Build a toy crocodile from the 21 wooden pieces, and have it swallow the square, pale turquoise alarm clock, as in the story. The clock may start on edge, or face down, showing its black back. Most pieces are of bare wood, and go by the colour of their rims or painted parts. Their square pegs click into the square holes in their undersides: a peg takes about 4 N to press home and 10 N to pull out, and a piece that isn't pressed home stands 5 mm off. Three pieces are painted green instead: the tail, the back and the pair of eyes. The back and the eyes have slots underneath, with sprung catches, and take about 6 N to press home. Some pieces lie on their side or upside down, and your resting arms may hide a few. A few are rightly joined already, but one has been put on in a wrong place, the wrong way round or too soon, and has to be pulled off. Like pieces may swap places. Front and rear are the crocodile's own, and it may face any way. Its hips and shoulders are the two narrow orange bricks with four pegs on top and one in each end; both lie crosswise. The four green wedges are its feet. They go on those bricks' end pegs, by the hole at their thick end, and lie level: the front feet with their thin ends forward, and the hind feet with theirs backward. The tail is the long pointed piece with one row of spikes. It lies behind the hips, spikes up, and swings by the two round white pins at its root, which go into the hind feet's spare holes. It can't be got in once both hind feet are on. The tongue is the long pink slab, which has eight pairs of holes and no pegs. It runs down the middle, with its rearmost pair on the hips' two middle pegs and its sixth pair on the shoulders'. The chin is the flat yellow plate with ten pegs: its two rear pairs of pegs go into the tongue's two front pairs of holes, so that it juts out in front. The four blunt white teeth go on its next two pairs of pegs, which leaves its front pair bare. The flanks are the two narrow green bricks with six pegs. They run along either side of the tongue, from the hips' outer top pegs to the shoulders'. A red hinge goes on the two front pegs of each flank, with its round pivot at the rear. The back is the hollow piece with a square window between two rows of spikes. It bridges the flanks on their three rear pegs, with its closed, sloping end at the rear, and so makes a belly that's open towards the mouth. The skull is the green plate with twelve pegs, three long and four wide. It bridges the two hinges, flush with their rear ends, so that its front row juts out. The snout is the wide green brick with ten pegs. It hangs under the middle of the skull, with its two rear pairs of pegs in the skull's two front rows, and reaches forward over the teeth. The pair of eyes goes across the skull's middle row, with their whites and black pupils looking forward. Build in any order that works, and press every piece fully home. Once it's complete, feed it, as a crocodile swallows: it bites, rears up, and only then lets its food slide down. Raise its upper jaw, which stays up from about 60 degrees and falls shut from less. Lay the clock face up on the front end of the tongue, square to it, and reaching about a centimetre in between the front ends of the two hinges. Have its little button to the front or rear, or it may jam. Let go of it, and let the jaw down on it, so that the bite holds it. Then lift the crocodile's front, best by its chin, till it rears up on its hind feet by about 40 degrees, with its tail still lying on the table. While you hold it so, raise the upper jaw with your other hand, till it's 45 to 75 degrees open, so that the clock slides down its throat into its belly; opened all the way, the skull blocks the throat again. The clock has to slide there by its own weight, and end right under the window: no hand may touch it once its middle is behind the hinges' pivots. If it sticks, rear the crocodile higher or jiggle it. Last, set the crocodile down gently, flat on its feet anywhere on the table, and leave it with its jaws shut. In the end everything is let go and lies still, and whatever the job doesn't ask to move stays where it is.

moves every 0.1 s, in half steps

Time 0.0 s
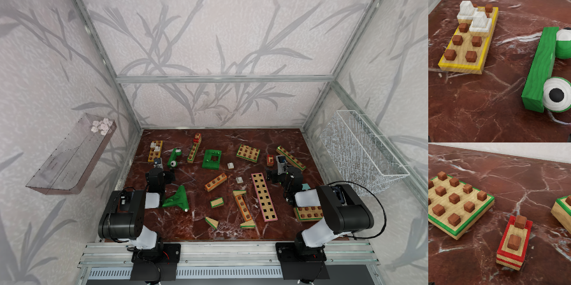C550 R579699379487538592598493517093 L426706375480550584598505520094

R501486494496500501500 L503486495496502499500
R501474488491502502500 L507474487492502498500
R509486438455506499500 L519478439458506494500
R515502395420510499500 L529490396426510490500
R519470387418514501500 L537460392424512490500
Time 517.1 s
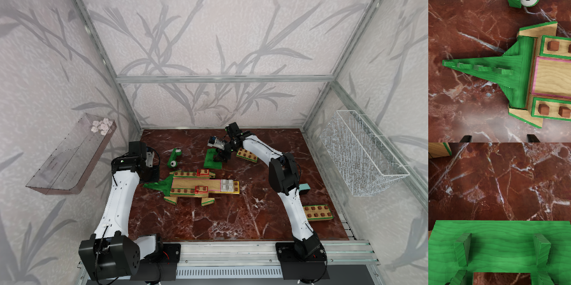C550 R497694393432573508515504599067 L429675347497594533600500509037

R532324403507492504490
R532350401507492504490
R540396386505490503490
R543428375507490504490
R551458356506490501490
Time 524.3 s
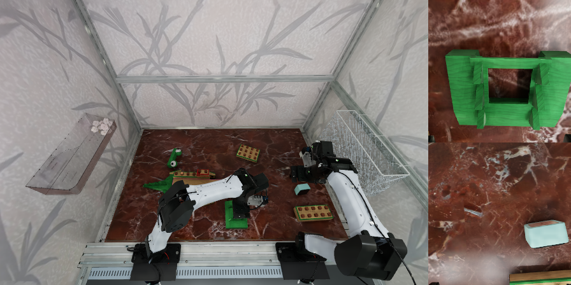C550 R595674349500593537600502496087 L525700322500600502502502400088

R513492505501508494500 L493516486495504505500
R511492507501506496500 L493516486495504505500
R509494504 L491516486494504507500
R504498501 L493514486495504505500
L495512488495502505500
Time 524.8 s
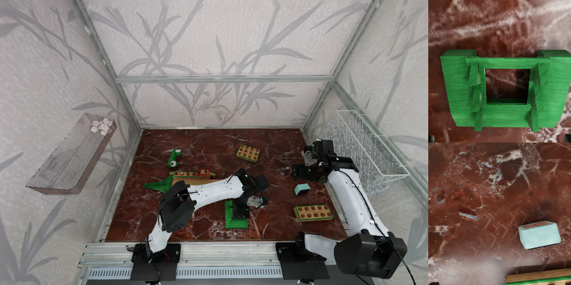C550 R597673350503592538600500492087 L525701321499600501501501400088

L494508490
L495502495
L497500497
L497498497
hold
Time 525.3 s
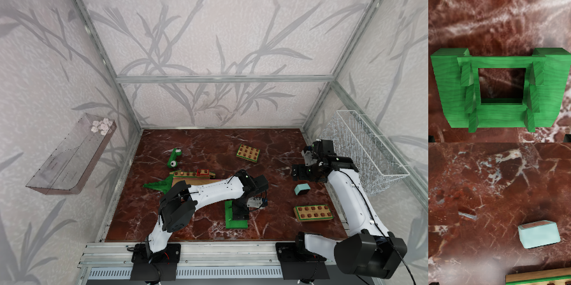C550 R597673350503593538600500492087 L524702320498600500501500400088

hold
hold
L507510504503500497500
L515520506504500493500
L515536506504502493500
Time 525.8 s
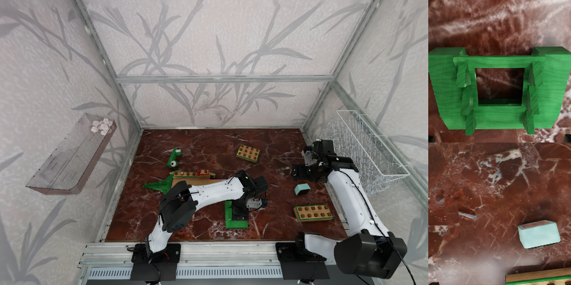C550 R597673350503593538600500492087 L524703320497600499500499400088

L517544506504502493500
L513546505503500495500
L511546505
L507534504503500497500
L503526503502500499500
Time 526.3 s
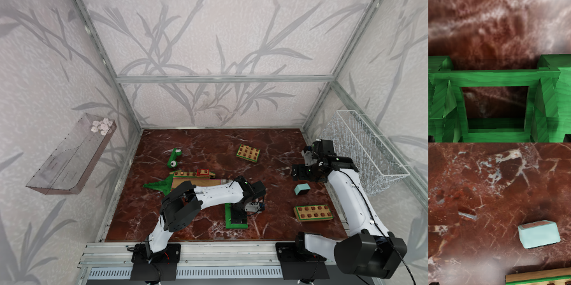C550 R597673350503593538600500492087 L523712319497600499500499400088

L507514506
L507508506
L507504506
L507502506
L507502506
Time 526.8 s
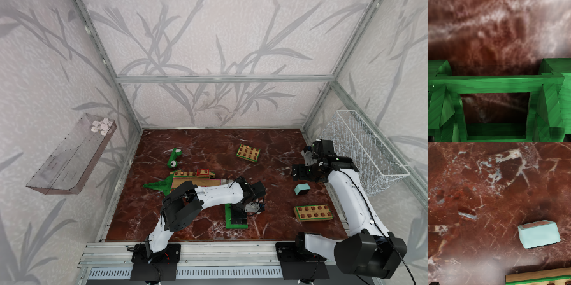C550 R597673350503593538600500492087 L524713319497600499500499400088

L505502505
L503502505
hold
hold
L498502501500500502460
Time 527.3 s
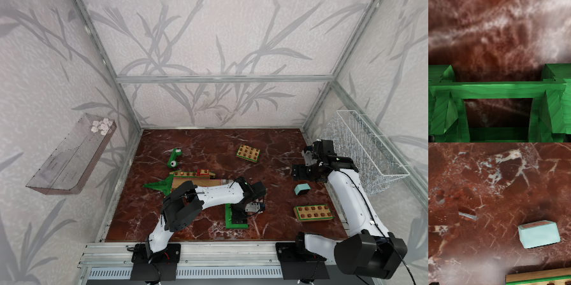C550 R597673350503592538600500492087 L524713319498600500500500400088

L498500501500500502460
L498500501500500500460
L498500500500500500460
L498500500500500500460
L498500500500500500460
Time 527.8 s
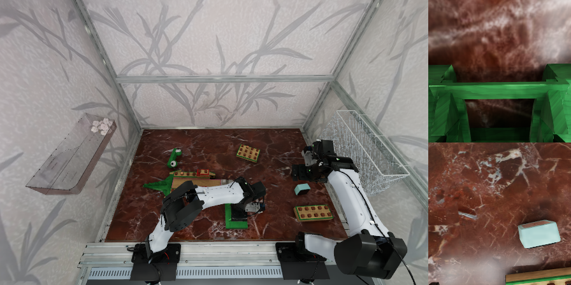C550 R597673350503593538600500492087 L524713319498600500500500400067

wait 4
L498490500
L500480500
L488454497499500504490
L477426492496502507490
L461384491495502511490
L454350493496502509490
L454324501498504501490
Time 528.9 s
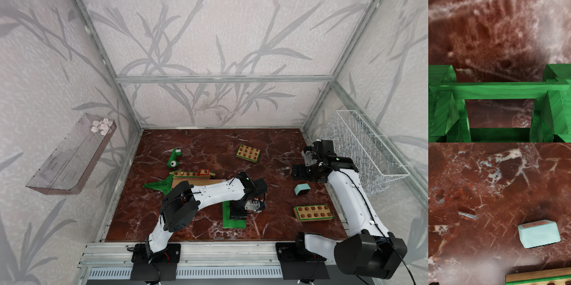C550 R597673350503593538600500492087 L521702318491600497498497400067

L456314510501506496490
L448338528504508491490
L437368540505510489490
L404412555504512491490
L389438568506514491490
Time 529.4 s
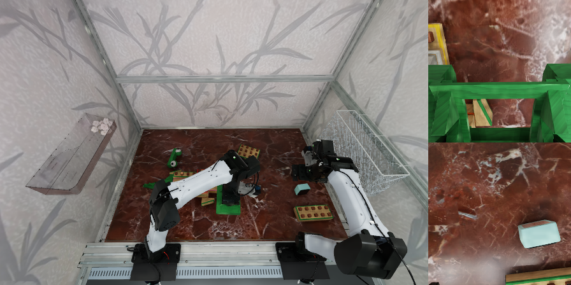C550 R597673350503593538600500492087 L511679327497600499495499400067

L370458569506514493490
L365468566505516497490
L367474564505516497490
L369476567505516497490
L372476570507514496490
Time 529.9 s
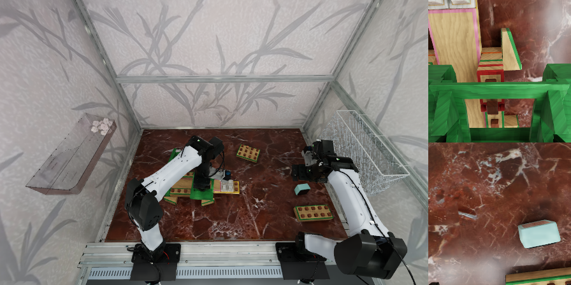C550 R597673350503593538600500492087 L483678342496600498494498400067

L375476575510514494490
L388494578516510494490
L400512581518508492490
L425540564518504494490
L446556553516502494490
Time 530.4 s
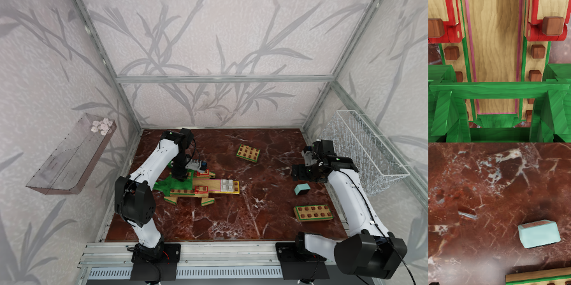C550 R597673350503593538600500492087 L460684355497600499496499400067

L470554530511500497490
L483542519509500496490
L493518511507498496490
L495506503505498497490
L497494505505498497490
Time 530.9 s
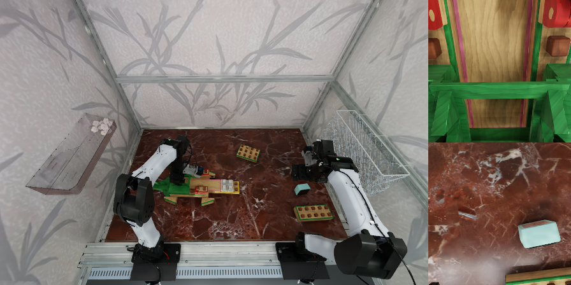C550 R597673350503593538600500492087 L456694355496600498496498400067

L499488506505498497490
L499486506505498497490
L501486506505498497490
L499486506505498497490
L499486506505498497490
L499486506505498497490
L501486506
L503488505
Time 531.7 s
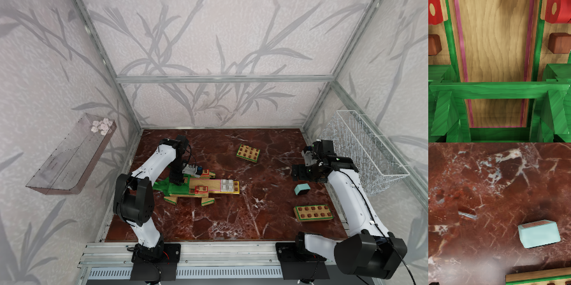C550 R597673350503593538600500492087 L456694355496600498496498400067

L505488503
L505488503
L503492503
L503496503
hold
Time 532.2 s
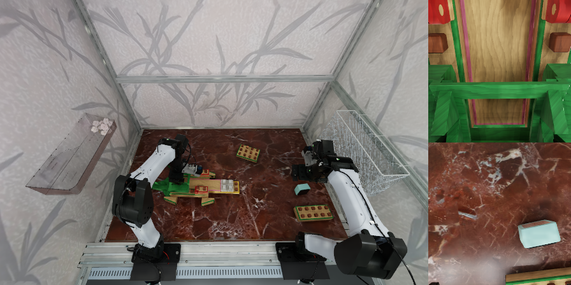C550 R597673350503593538600500492087 L456693355497600500496500400067

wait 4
L500504502
L500506502
L500512502
L498518500
L497520497
L496522491
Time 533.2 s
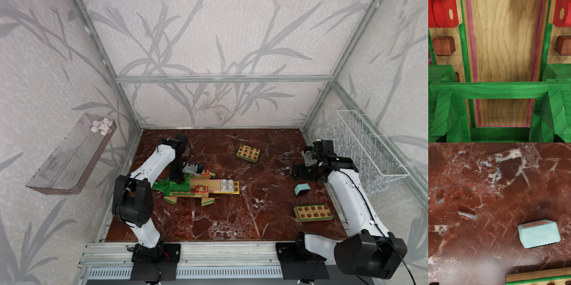C550 R597673350503593538600500492087 L456693356498600502496502400067

L495520488
L496514491
L496514491495500503490
L497516489493500502490
L495518486491500502490
L495520486491500502490
L496518491493500502490
L496514493496500501490
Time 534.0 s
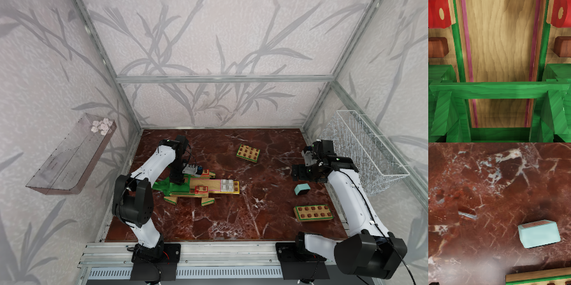C550 R597673350503593538600500492087 L456694356498600501496501400067

L497510497
L497508497498500501490
L497508497
L497508497
L497508497
L497508497
L497508497
L497508497
L497506497
L497506497
L497506497
L499504498
L498504500
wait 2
L498496500
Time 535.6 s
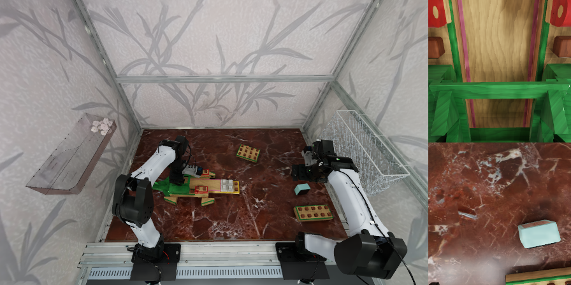C550 R597673350503593538600500492087 L456695355498600500496500400067

L499490498
L499478496
L498468493
L498462493
L498458493
L499464496
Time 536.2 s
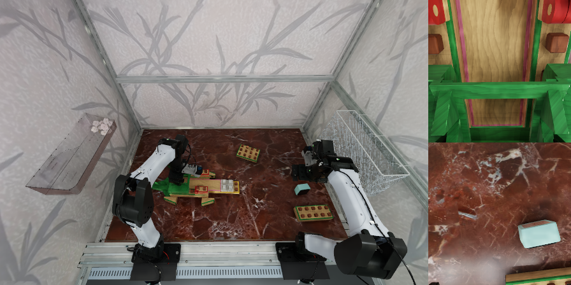C550 R597673350503593538600500492087 L456693355497600498496498400067

L499470496
L499474498
L500476498
L500478500506500499490
L500478502507500498490
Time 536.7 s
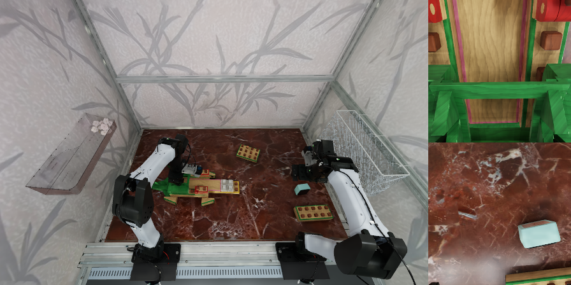C550 R597673350503593538600500492087 L455692354497600498496498400067

L501484504506500499490
L501492506
L501506506
L501516506501500504490
L501518506
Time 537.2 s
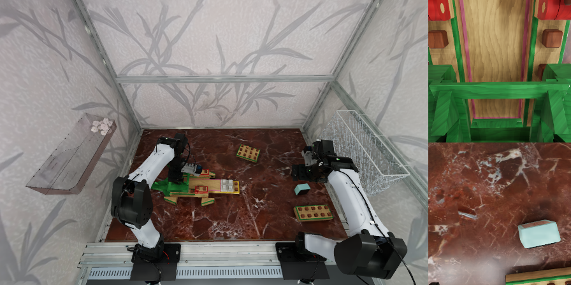C550 R597673350503593538600500492087 L455690355497600500496500400067

L502520507
L501520504
L501520502
L502520500
L502520500
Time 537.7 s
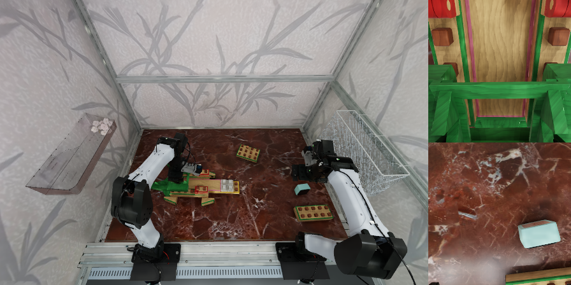C550 R597673350503593538600500492087 L455690356496600502496502400067

L502520500
L502518499
L502514499
L502510499
L502504500
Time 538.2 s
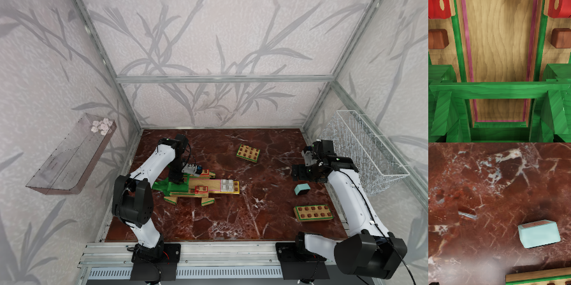C550 R597673350503593538600500492087 L455693356496600501496500400067

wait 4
L502500499
L504502499499502498490
L504504499
L504506499
L504504499
L505502497
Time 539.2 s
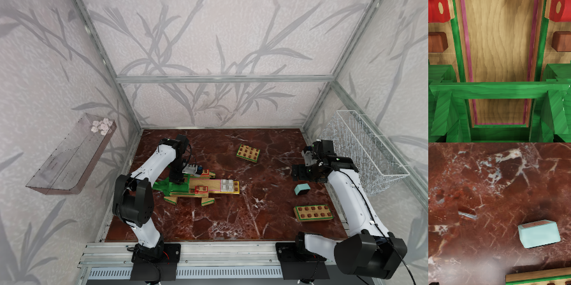C550 R597673350503593538600500492087 L456693356495600500496500400067

L505502497
L503502497
hold
hold
hold
hold
